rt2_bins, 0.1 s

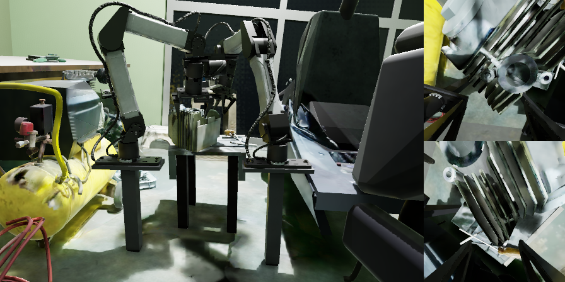R 297 -39 129, -27 22 -94, 78 62 -8, 75. L 139 47 138, 29 10 -95, 30 -95 -2, 92. Camera -969 -83 328, 97 5 -25, 5 -100 0

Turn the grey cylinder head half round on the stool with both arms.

0 127 129 124 128 128 128 54 130 128 125 133 125 122 0
